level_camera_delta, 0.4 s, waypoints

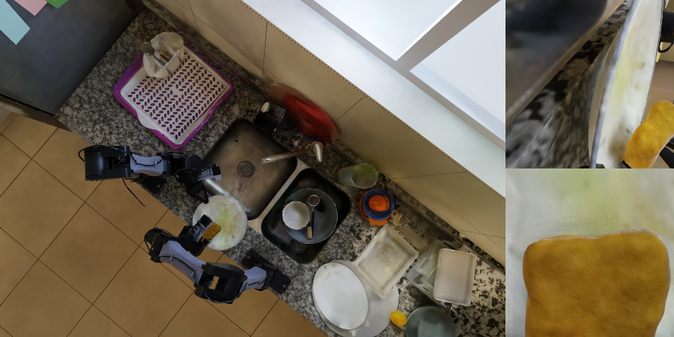R -181 1277 -166, 46 88 10, 72 -31 -62, 49. L -181 1291 -30, 49 44 -75, 26 -90 -36, 3. Camera 1473, 0 100 7, 100 0 0

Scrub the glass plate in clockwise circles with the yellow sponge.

R489508517504500512461 L487525511507493512497
